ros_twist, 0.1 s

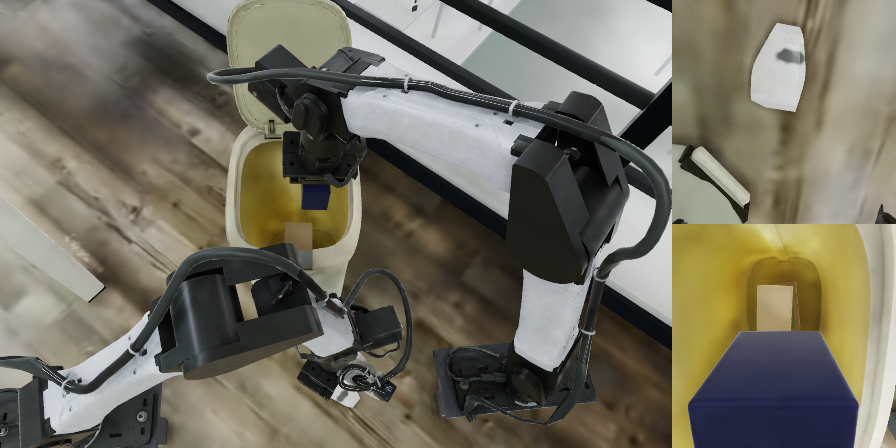R 309 -35 476, 22 4 -98, -5 -100 -5, 35. L 78 -50 200, -2 -2 -100, -79 61 0, 81. Camera -75 1 1088, 44 -9 -89, -10 -99 5

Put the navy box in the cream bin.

right_twist: {linear: {x: 0.011, y: 0.032, z: -0.007}, angular: {x: 0.00, y: 0.00, z: 0.00}}
right_gripper: {position: 0.024}
left_twist: {linear: {x: -0.002, y: -0.004, z: -0.060}, angular: {x: 0.02, y: 0.02, z: -0.11}}
left_gripper: {position: 0.082}
